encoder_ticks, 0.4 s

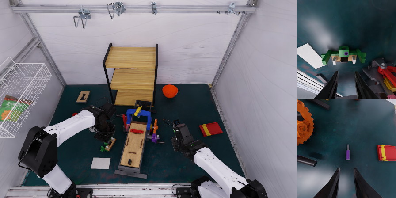R joints 24 59 30 -27 16 3, 259 -243 79, 61 -3 -79, 20 -96 19, 33. L joints -29 97 69 -60 3 -94, 266 149 75, 2 -7 -100, 91 -42 5, 38. Camera -139 -67 873, 66 0 -75, -1 -100 0
2317,2718,2390,1746,2228,2080,33,1719,3150,2837,1367,2082,975,38

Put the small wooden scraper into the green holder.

2290,2763,2325,1881,2225,2061,34,1714,3169,2826,1374,2061,952,38
